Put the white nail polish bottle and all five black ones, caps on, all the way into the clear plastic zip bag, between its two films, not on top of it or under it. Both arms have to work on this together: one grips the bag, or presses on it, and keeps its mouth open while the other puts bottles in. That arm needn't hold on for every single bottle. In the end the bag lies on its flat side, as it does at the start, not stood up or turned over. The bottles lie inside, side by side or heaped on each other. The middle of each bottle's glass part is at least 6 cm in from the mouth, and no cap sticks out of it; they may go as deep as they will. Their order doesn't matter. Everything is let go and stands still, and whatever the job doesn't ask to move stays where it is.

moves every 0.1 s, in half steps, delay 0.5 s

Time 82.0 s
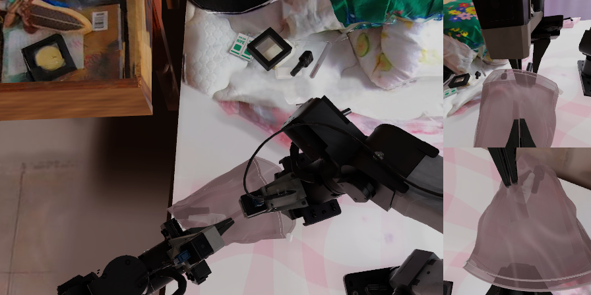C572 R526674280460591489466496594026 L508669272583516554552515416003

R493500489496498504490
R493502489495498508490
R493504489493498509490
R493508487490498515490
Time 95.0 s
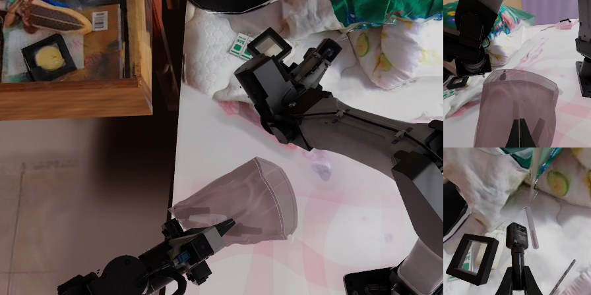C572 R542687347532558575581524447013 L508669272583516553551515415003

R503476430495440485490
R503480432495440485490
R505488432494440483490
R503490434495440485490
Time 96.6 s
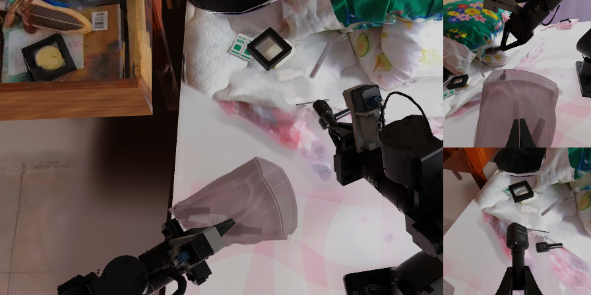C572 R549666310463562569590506542013 L508669272583516553551515415003

R473460467518430504490
R473464469518432504490
R476466477519446506490
R476466477521446508490
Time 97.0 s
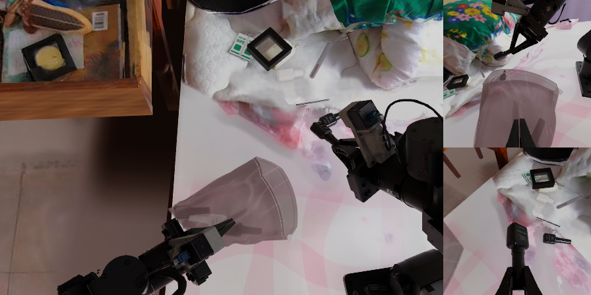C572 R550669303451567555577504564013 L508669272583516553551515415003

R480468478519446506490
R482472480519440506490
R482470482521438508490
R481470486523440510490
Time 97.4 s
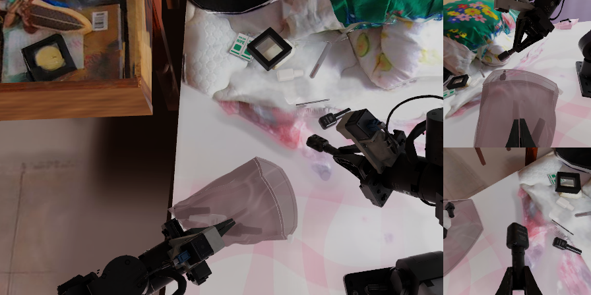C572 R550667299438568540557502582013 L508669272583516553551515415003

R481468490527444513490
R483470494525456513490
R486472497523466512490
R488474499517478512490
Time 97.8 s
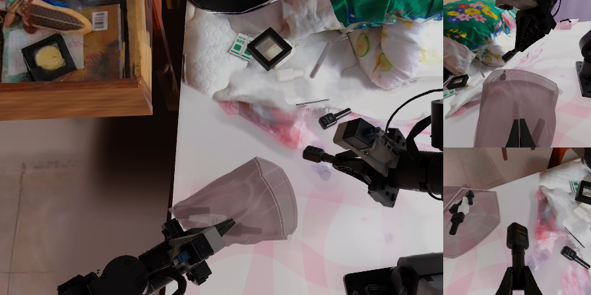C572 R549666295431568525536502593013 L508669272583516553551515415003

R490476499513488513490
R492478499509492513490
R492478499507494513490
R492480499507496513490
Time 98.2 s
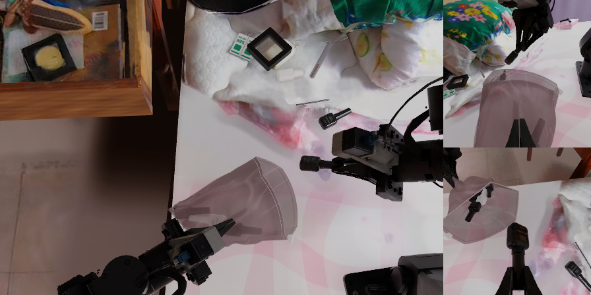C572 R548666294427567511513498599013 L508669272583516553551515415003

R492478499505498513490
R492480499505498513490
R492480499505498513490
R492480499505498513490
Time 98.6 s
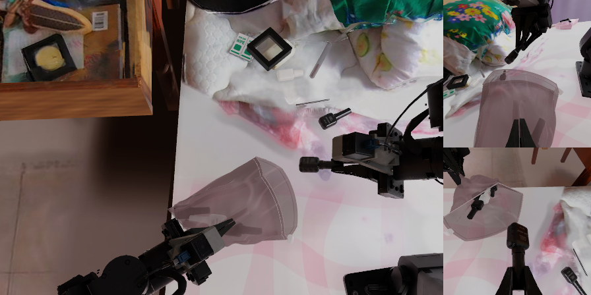C572 R547665294426566509507494600013 L508669272583516553551515415003

R492480499505498513490
R492480499505498513490
R492482499505498511490
R494486499505498507490
R498490500
R498494500
R500494500
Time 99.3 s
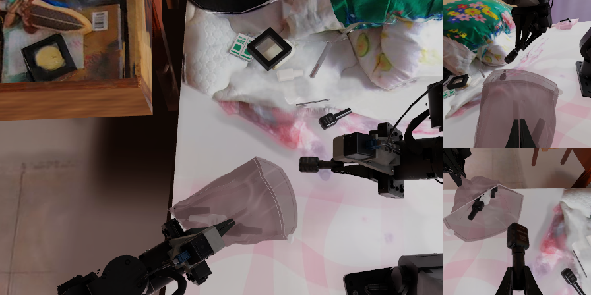C572 R547664294425565509507494600013 L508669272583516553551515415003

R500494500
R500496500
R500496500
R500496500
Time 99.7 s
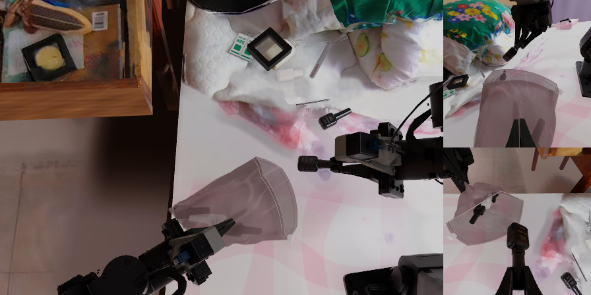C572 R546663294423563509506494600013 L508669272583516553551515415003

R500496500
R500496500
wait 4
R498502502
R494506501498498498490
R482514498
